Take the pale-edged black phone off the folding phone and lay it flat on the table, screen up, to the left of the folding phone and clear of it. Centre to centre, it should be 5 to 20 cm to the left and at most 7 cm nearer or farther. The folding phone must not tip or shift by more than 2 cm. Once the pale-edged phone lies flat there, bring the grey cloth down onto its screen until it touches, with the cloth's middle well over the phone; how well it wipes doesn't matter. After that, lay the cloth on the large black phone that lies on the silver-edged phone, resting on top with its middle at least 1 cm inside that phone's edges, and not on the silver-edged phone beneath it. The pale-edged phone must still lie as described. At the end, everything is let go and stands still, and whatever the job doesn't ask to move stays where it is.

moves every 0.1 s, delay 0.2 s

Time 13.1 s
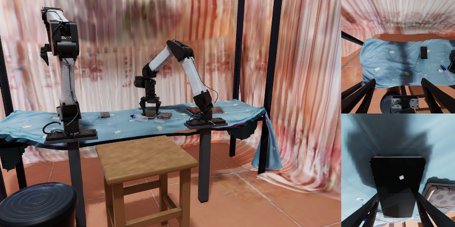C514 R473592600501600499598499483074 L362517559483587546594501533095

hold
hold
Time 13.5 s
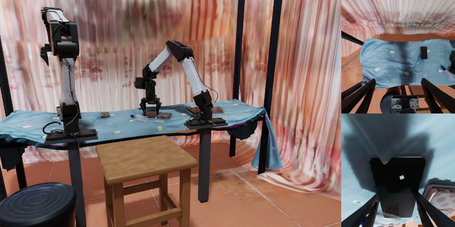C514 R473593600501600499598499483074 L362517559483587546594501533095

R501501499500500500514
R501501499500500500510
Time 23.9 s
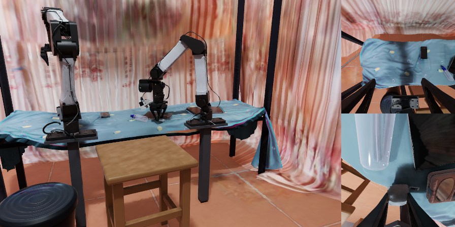C514 R486590566502600500545499589038 L362517559483587546594501533095

R496479526498523498500
R495487528497524497500
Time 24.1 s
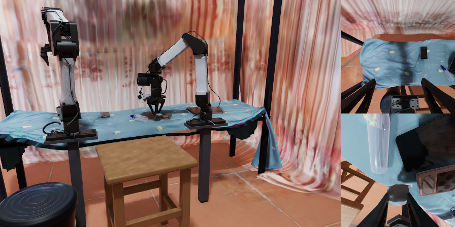C514 R483583570499600501553500585038 L362517559483587546594501533095

R492494530497526497500
R491496531497526497500
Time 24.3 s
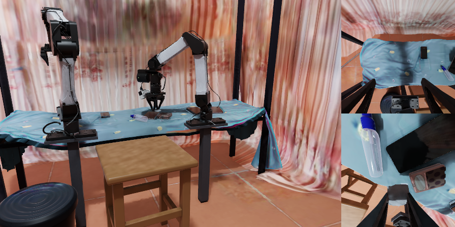C514 R482580575500600501563500578038 L362517559483587546594501533095

R489495530497526498500
R488495530498526499500
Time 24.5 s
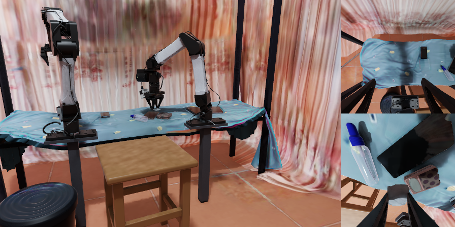C514 R480580580502600500572499569038 L362517559483587546594501533095

R492495519498519499500
R494495517498517499500
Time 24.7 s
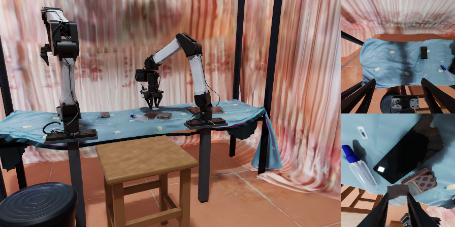C514 R478580585502600499581499559038 L362517559483587546594501533095

R495495515498516499500
R493495518498516500500
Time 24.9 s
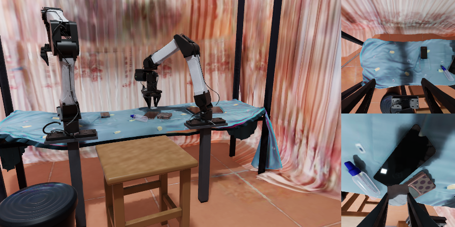C514 R477580589503600498586499551038 L362517559483587546594501533095

R495496514498513500500
R496496511498511499500
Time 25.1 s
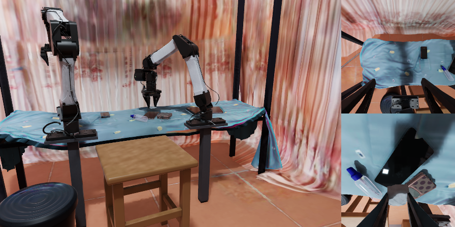C514 R476580591503600497590499544038 L362517559483587546594501533095

R497496509498509499500
R497496510499509499500
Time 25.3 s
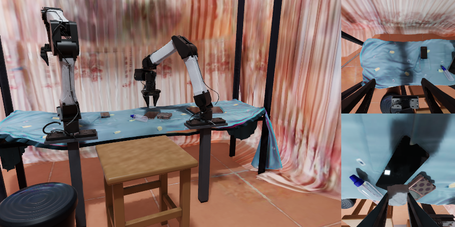C514 R475580594502600497592499538038 L362517559483587546594501533095

R498496510499509500500
R498496510499509500500
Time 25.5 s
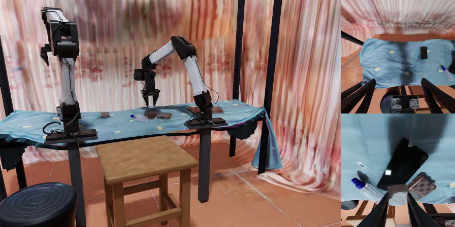C514 R474580595503600496594499534038 L362517559483587546594501533095

R497496510499508500500
R497497508499507500500
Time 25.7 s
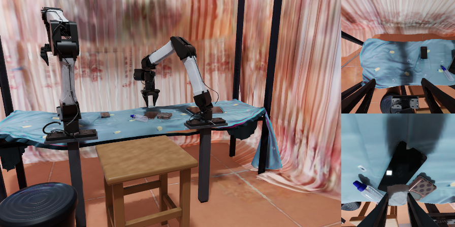C514 R474580596503600496595499531038 L362517559483587546594501533095

R498497505499504499500
R500497502499503499500
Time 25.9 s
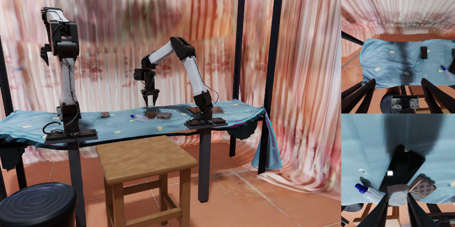C514 R473580598502600496596499527038 L362517559483587546594501533095

R500496502
R500496502
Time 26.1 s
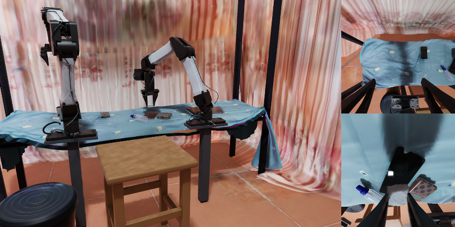C514 R473580598503600496597499525038 L362517559483587546594501533095

R500496502
R500497502
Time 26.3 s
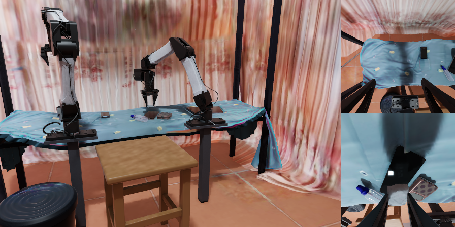C514 R473580598503600495597499525038 L362517559483587546594501533095

hold
hold
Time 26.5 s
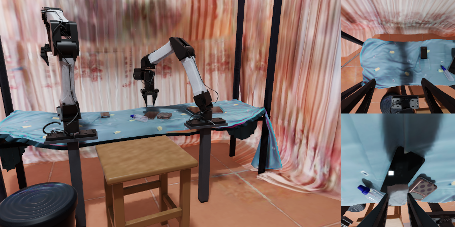C514 R472579598502600495597499524038 L362517559483587546594501533095

hold
hold
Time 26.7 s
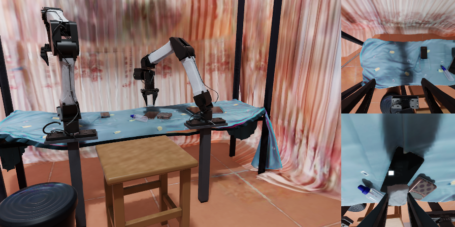C514 R473579598503600495597499524038 L362517559483587546594501533095

hold
hold
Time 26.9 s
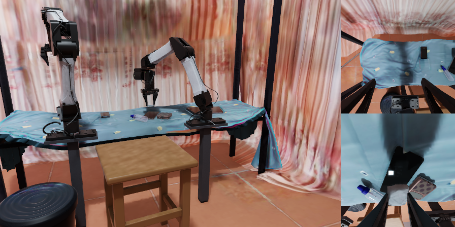C514 R473579598503600495597498524038 L362517559483587546594501533095

R499509500
R499518500
R499525500
R501528499
R500525500
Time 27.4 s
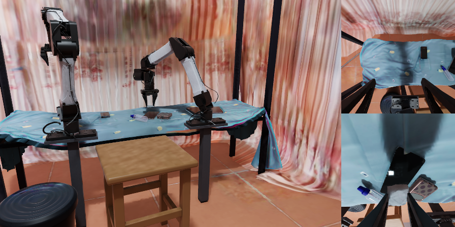C514 R473581599503600495597499524038 L362517559483587546594501533095

R499519501
R498515501
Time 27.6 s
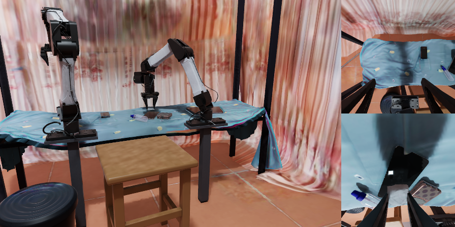C514 R473585598504600494597498524038 L362517559483587546594501533095

R499513500
R500512500
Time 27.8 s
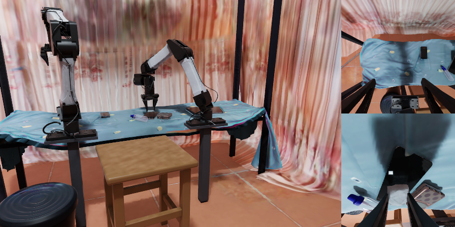C514 R473587598503600494597498524038 L362517559483587546594501533095

R501513499
R502513499
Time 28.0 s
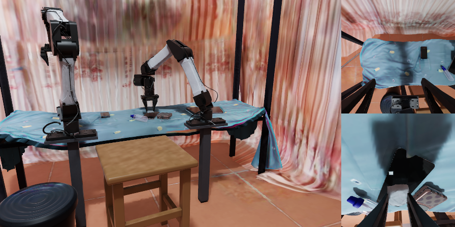C514 R472588599503600495597499524038 L362517559483587546594501533095

R502513498
R502513498
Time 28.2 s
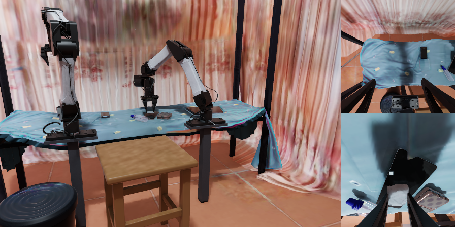C514 R472589599503600495597499524038 L362517559483587546594501533095

R502510499
R502508499
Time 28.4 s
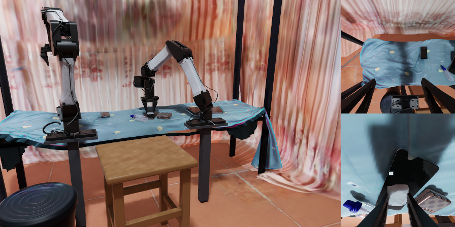C514 R472591599503600495597499524038 L362517559483587546594501533095

R502506498
R502506498
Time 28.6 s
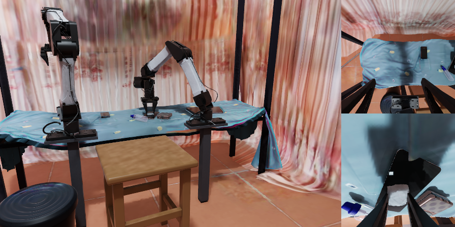C514 R472591599503600495597499524038 L362517559483587546594501533095

R502506498
R502506498
R502505498
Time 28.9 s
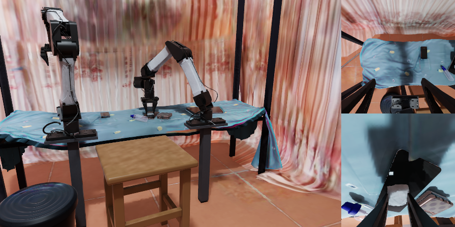C514 R472592599503600495597499524038 L362517559483587546594501533095

R502505498
R502505498
R502505498
R502505498
R502505498
R502505498
R504492499
R506479499
R518462503
R529444506500498500500
R538446511501497502500
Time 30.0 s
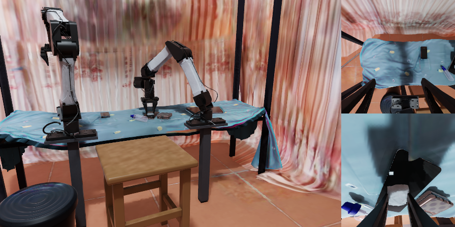C514 R473591599503600494597498523038 L362517559483587546594501533095

R541457512502495503500
R544474509501493501500
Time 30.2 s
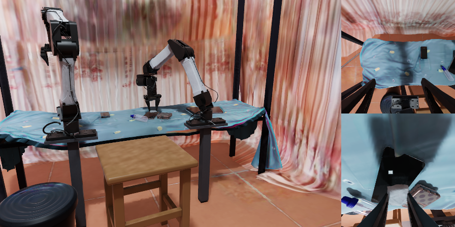C514 R478585600504600493598498522038 L362517559483587546594501533095

R534489501500492499500
R533493502500492499500
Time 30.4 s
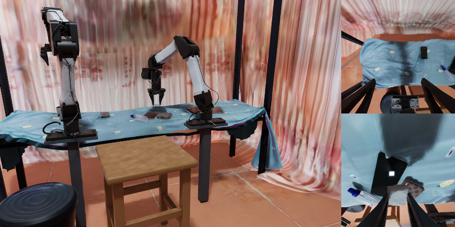C514 R484579604501600495598500521038 L362517559483587546594501533095

R535492505502492500500
R541490509503492501500
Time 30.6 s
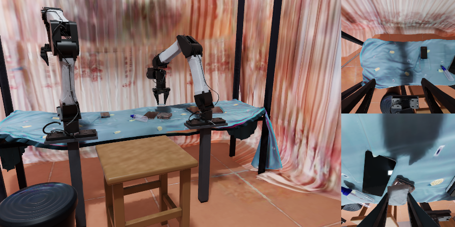C514 R490579604502600493597499523038 L362517559483587546594501533095

R530488510504493502500
R529489512504492502500
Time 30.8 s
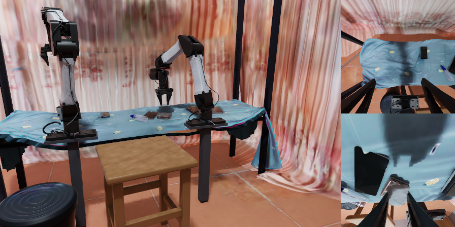C514 R496579604503600492597499525038 L362517559483587546594501533095

R531491512504491501500
R540493511504491501500
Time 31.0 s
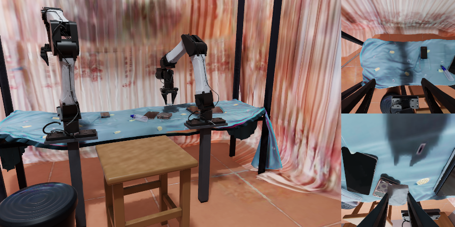C514 R502579606503600492597499525038 L362517559483587546594501533095

R531492510504493501500
R530491510505492501500
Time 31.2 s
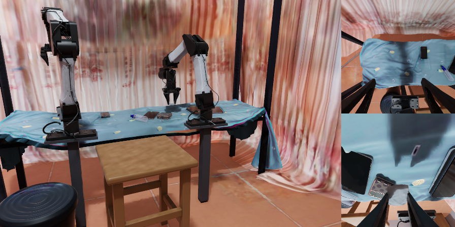C514 R506579608502600492596500527038 L362517559483587546594501533095

R531492512505491501500
R539493512504491501500
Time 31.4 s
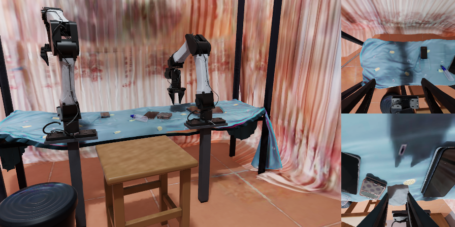C514 R513579610502600492596500528038 L362517559483587546594501533095

R531492510504493500500
R530492510505491500500
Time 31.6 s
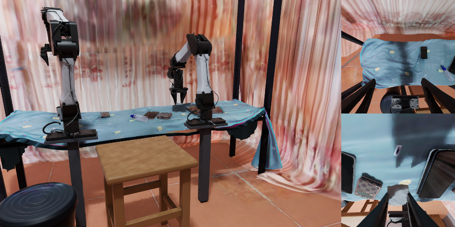C514 R517579611502600492595501530038 L362517559483587546594501533095

R532493510504491500500
R540494512504491500500
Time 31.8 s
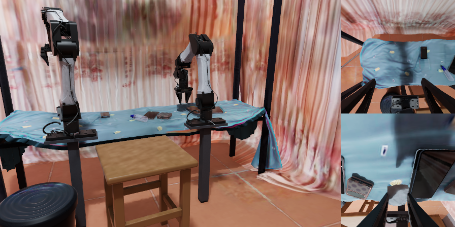C514 R523579613501600493595501530038 L362517559483587546594501533095

R531493510504493500500
R528498509504491500500
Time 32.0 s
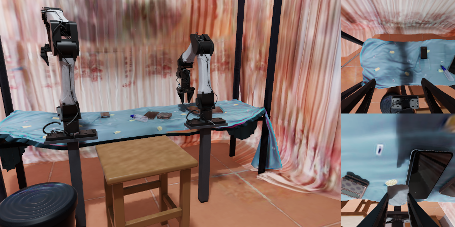C514 R528579614501600493595501532038 L362517559483587546594501533095

R526501508504490500500
R525502507503491500500
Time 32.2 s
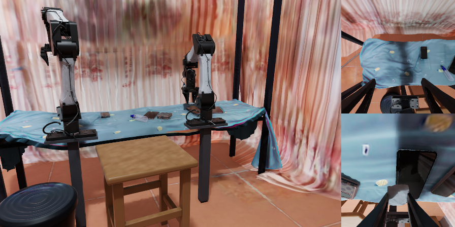C514 R534579616501600494595501532038 L362517559483587546594501533095

R520508506503493500500
R510512505503494499500
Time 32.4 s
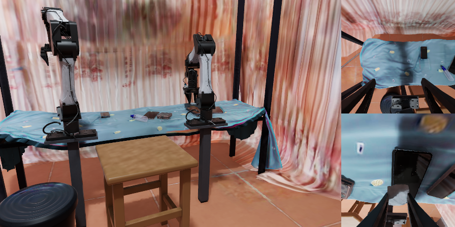C514 R538580617501600494594501535038 L362517559483587546594501533095

R506515503502495499500
R504513503501496499500
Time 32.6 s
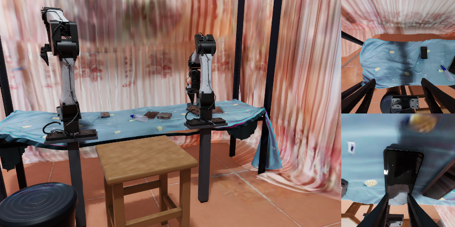C514 R542581618501600496593501536038 L362517559483587546594501533095

R503511504502497499500
R503509503502497499500
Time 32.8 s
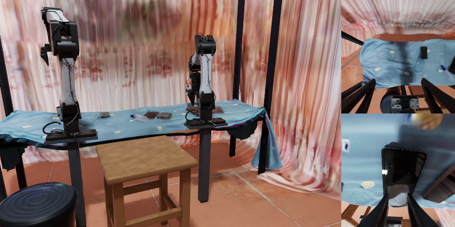C514 R542584618501600495593501538038 L362517559483587546594501533095

R502508502
R502507502
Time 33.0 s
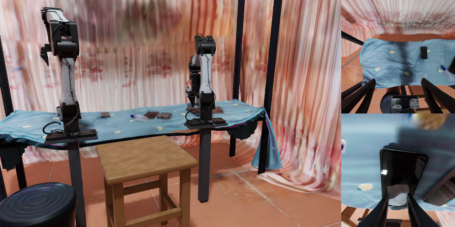C514 R542586618501600496592501538038 L362517559483587546594501533095

R502507502
R502507501
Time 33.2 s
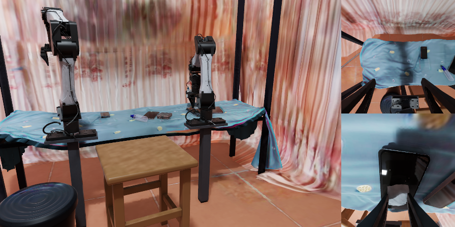C514 R542587618501600496592501539038 L362517559483587546594501533095

R502507500
R502504500
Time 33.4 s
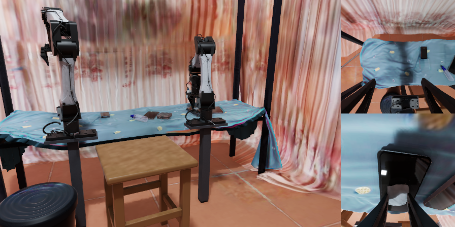C514 R542588619501600496592501539038 L362517559483587546594501533095

R502502501
R502501501
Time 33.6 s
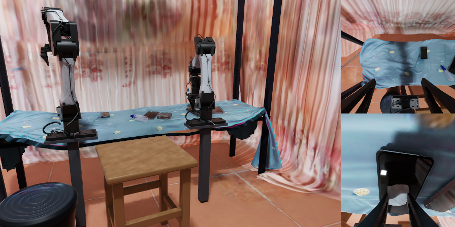C514 R542589619501600496592501539038 L362517559483587546594501533095

R502501500
hold
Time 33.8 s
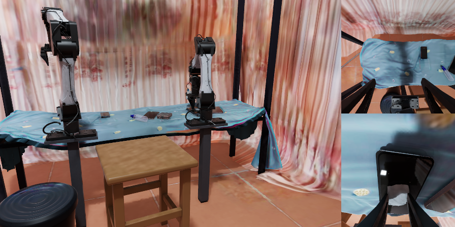C514 R542589619501600497592501539038 L362517559483587546594501533095

R502501500
hold
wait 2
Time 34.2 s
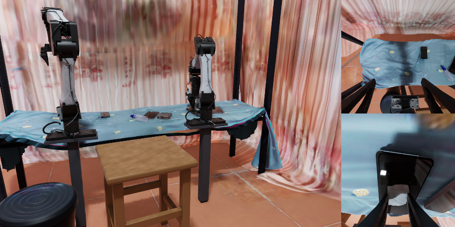C514 R543589619501600497592500540038 L362517559483587546594501533095

R501499500500500500508
R500498500
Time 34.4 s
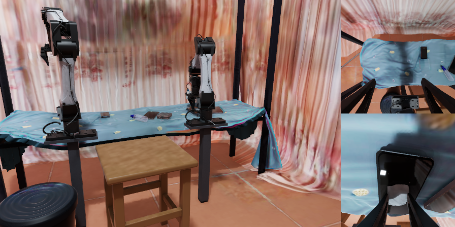C514 R543589619501600497591500541038 L362517559483587546594501533095

R500498500500500500522
R500498500500500500522
